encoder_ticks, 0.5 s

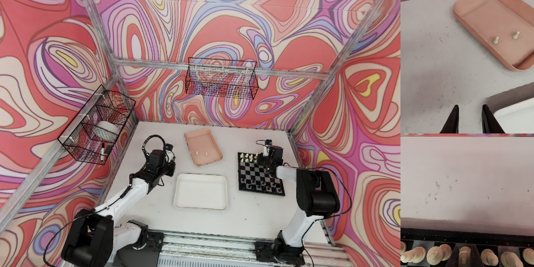R joints 1 108 52 16 0 0, 475 -301 56, 77 1 -63, 1 -100 0, 12. L joints -14 69 36 -8 0 1, 336 218 134, 73 -19 -66, -25 -97 0, 22. Camera -93 53 882, 65 3 -76, 7 -100 3
2056,3275,2643,2234,2049,2044,12,1887,2832,2460,1956,2051,2055,22

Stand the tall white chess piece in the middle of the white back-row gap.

2056,3278,2643,2236,2048,2045,27,1887,2832,2460,1956,2051,2055,23
